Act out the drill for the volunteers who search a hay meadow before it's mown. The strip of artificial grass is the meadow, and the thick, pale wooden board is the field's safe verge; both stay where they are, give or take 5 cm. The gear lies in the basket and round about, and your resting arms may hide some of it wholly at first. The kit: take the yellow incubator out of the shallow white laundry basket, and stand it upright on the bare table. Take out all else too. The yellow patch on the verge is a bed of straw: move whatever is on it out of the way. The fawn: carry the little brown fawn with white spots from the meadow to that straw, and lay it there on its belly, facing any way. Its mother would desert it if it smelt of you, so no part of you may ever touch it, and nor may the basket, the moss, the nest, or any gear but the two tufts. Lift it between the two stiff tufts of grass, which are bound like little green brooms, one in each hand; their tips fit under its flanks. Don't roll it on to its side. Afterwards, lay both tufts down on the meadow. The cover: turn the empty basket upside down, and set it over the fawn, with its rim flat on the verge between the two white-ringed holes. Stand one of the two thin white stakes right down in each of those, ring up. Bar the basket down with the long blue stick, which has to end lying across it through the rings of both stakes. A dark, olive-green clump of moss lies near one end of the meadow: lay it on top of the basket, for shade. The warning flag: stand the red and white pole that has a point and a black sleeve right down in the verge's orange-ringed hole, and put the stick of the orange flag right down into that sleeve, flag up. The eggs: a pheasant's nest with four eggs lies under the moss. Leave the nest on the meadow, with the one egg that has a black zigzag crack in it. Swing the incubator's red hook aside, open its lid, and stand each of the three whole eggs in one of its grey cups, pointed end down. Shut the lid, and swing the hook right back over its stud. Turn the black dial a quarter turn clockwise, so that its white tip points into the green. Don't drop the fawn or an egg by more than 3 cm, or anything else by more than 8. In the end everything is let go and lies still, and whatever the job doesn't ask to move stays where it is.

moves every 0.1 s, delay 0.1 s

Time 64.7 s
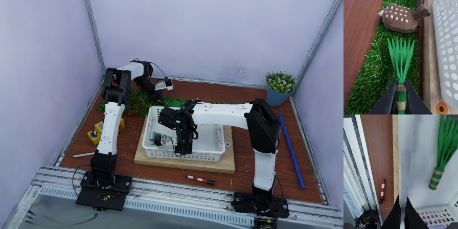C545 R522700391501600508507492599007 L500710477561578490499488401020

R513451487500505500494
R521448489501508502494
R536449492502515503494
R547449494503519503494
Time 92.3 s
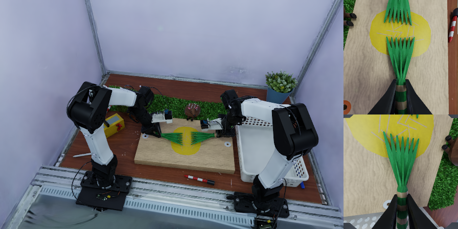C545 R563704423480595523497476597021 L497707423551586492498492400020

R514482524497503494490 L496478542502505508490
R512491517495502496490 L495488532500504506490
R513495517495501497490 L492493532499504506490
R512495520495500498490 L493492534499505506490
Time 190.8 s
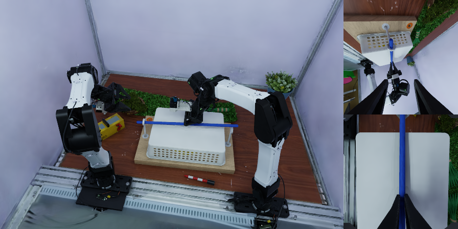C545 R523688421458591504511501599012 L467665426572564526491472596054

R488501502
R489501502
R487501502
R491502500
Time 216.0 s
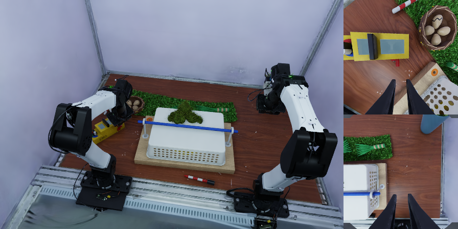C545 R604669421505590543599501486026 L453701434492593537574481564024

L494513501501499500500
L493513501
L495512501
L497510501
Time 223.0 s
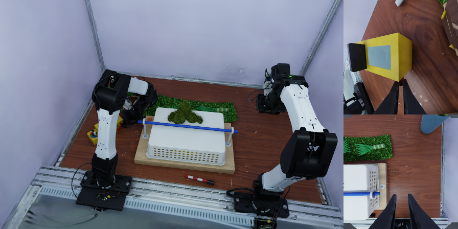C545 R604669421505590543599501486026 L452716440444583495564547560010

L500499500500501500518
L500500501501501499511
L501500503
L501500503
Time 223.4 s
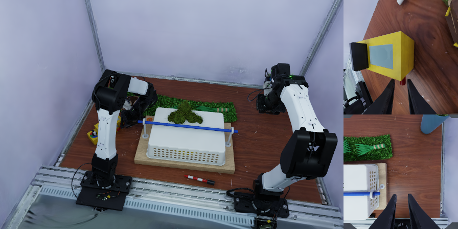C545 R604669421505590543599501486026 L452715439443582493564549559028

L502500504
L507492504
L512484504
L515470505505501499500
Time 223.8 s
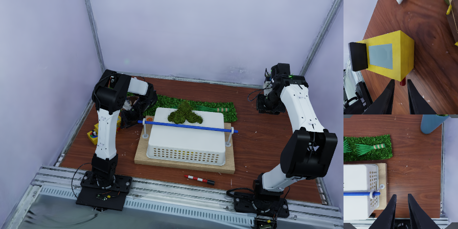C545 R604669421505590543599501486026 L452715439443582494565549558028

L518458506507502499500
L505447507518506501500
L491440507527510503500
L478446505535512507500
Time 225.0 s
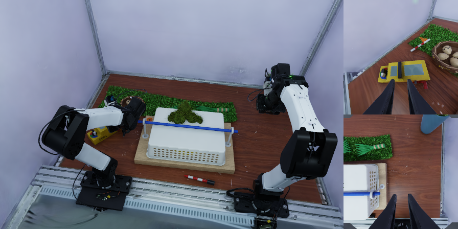C545 R604669421505590543599501486026 L438698431438549561574513566028

L494495506524497502500
L500487510520498499500
L502485511516498498500
L503484510512499498500
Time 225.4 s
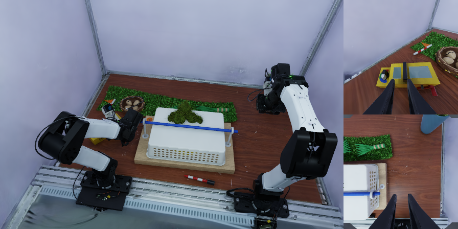C545 R604669421505590543599501486026 L435700431436539566573506568028

L502487508509499499500
L502489506507499499500
L501491505506499500500
L501492504505499500500
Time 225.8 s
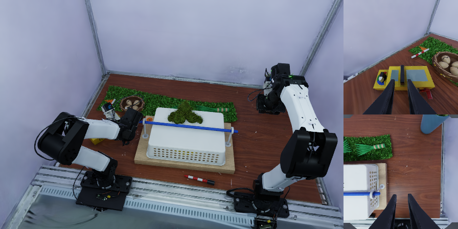C545 R604669421505590543599501486026 L436699432436536568573503568028

L501494503504499500500
L501497501
hold
hold
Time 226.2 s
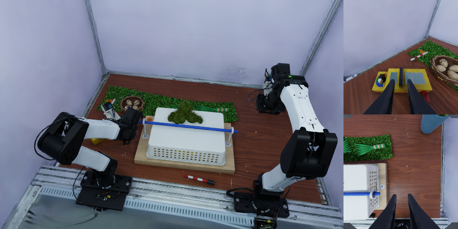C545 R604669421505590543599501486026 L436697433435533568573500569028

hold
hold
L497507503
L495512505
L495512505
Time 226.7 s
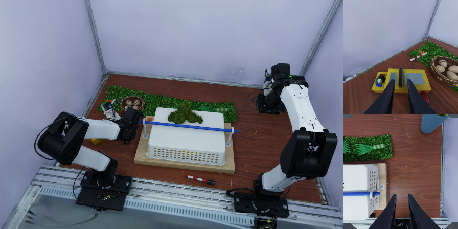C545 R604669421505590543599501486026 L436698433435533568572500569028

L496512506
L499510508500503498500
L499512507499503498500
L499512507499503498500
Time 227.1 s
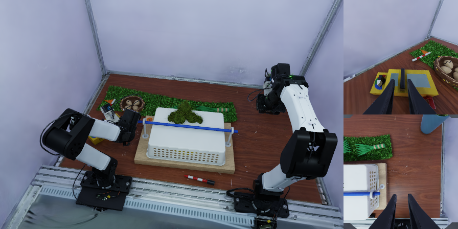C545 R604669421505590543599501486026 L433701434433532567571501570028

L501509507499503497500
L501508507500503497500
L500509506499503498500
L499511505499503498500
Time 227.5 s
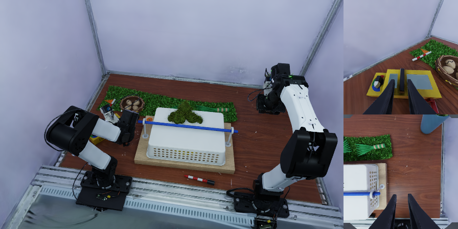C545 R604669421505590543599501486026 L433703435434532568572500570028

L500509504499503498500
L502505504499503498500
L503503504499503498500
L502504503499503498500
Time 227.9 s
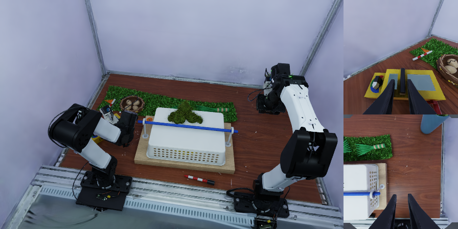C545 R604669421505590543599501486026 L432704436434533568572500569028

L502504503499503499500
L502504503
L502504501
L501503501
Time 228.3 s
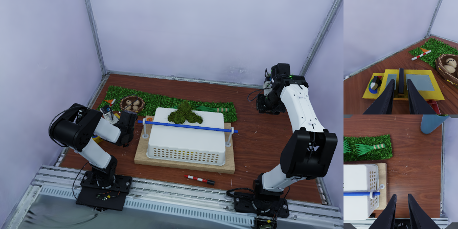C545 R604669421505590543599501486026 L433705436436533569573500568028

hold
hold
hold
hold
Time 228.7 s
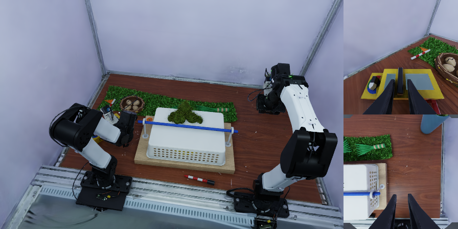C545 R604669421505590543599501486026 L433705437437534570574500567028

L500500499500499500480
L500500499500499500480
L500500499500499500491
hold
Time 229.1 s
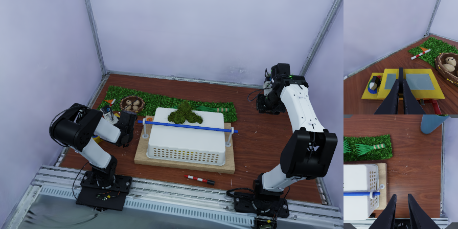C545 R604669421505590543599501486026 L433705437436534569574500567010

hold
hold
L498498501496499496500
L496497502492499493500
L496495503488500490500
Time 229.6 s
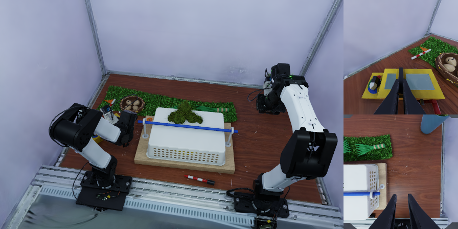C545 R604669421505590543599501486026 L432705437437537568573500568010

L495495504486501487500
L495494505484502485500
L496494506482502484500
L497495507481503482500
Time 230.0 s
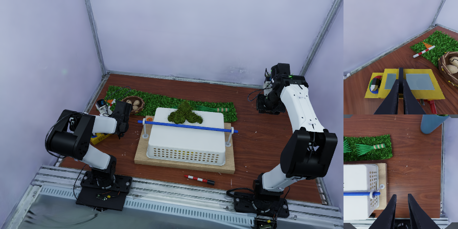C545 R604669421505590543599501486026 L429703438442556560572500570010

L498495507480503481500
L498496508480504481500
L499497509480505481500
L500498509480506481500
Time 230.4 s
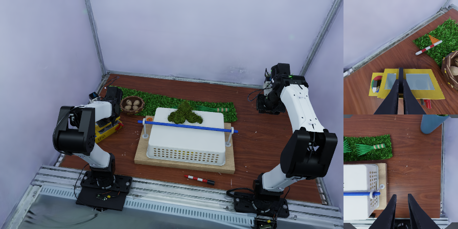C545 R604669421505590543599501486026 L426702441454577545570500571010

L500499509480506480500
L500500508479506480500
L501500506479507480500
L501502505479507479500
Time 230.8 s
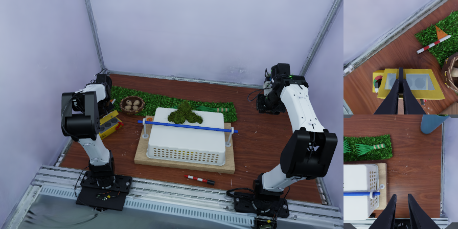C545 R604669421505590543599501486026 L424701445470592527569501572010

L502502503481507480500
L504502500485506485500
L505503499487506486500
L505503498487505486500
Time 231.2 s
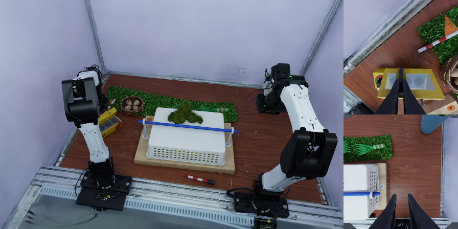C545 R604669421505590543599501486026 L422702447485598513570501571010

L504503500486505485500
L504504499486505485500
L505504498487505486500
L506503496491504490500
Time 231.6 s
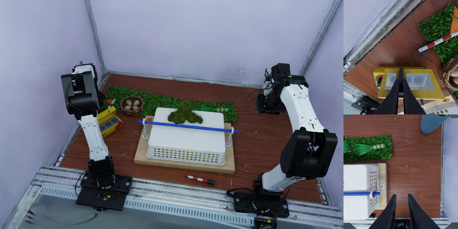C545 R604669421505590543599501486026 L420702449497600501571501571010

L507502495494504493500
L507502494496504495500
L506501494497504496500
L506501494497504496500
L506502494497504496500
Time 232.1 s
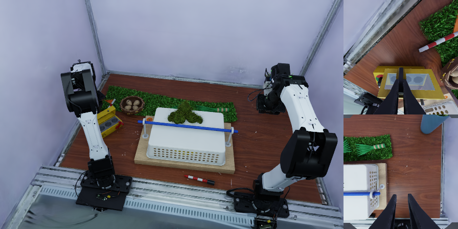C545 R604669421505590543599501486026 L420703449500600499571501570010

L506501494497503496500
L505501495497502497500
L504501496497501498500
L503501496
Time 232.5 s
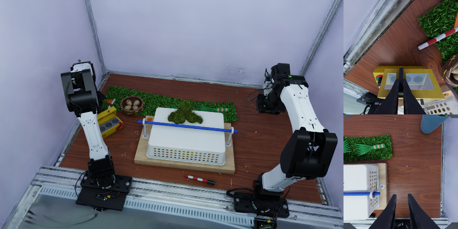C545 R604669421505590543599501486026 L421703448502600497574500568010

L501501497
L501501498
hold
hold
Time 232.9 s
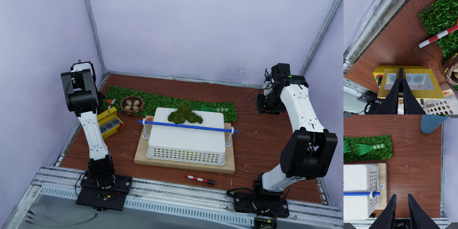C545 R604669421505590543599501486026 L422703448503600496574500568010

hold
L499500500500499501518
L499500500500499501518
L499500502501499501511
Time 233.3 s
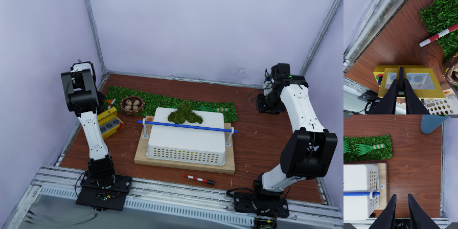C545 R604669421505590543599501486026 L422703447504600494574501568027

L498500505
L498501505
L498501505
L493492510
L489482515
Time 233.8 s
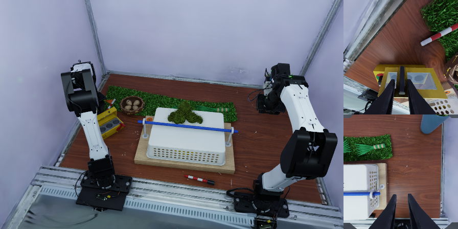C545 R604669421505590543599501486026 L422703447504600494573501568027

L491470521504504500513
L495462523505508498513
L520463519508521495507
L543468516510532493500
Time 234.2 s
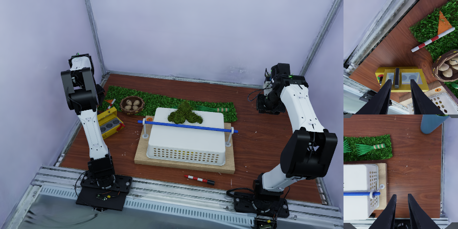C545 R604669421505590543599501486026 L420693456503600502577497564040

L561479515513541492500
L569479519518545492500
L567482522523546493500
L564485526526545495500
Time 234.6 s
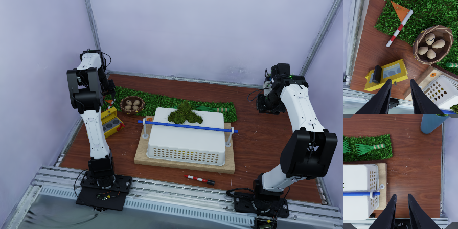C545 R604669421505590543599501486026 L440691459513599507595486528040

L557493527526540496500
L551499528526536497500
L531496523521524498500
L515489519517515498500
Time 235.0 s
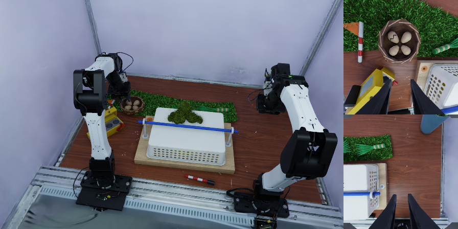C545 R604669421505590543599501486026 L456696463520597515598481490040

L505482517514508498500
L502482512511505498500
L502483509509504498500
L502484507508503498500
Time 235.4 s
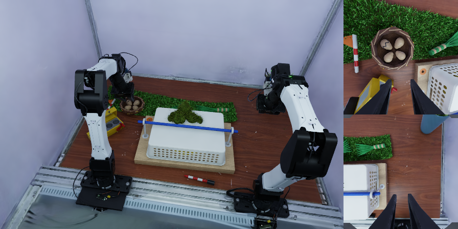C545 R604669421505590543599501486026 L458695466522596520597481484040

L501486506507502499500
L500491504504501499500
L500497502
hold
